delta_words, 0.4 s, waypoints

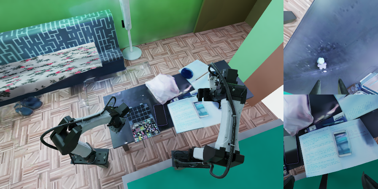R 342 683 410, 0 88 47, 100 0 -1, 92. L -154 955 328, 5 100 3, 54 -6 84, 22. Camera 993, -1 85 52, 100 1 0

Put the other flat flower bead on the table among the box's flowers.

R right 0 L left 11 down 7 near 4 tipnear 1 ccw 1 tipleft 1 open 1
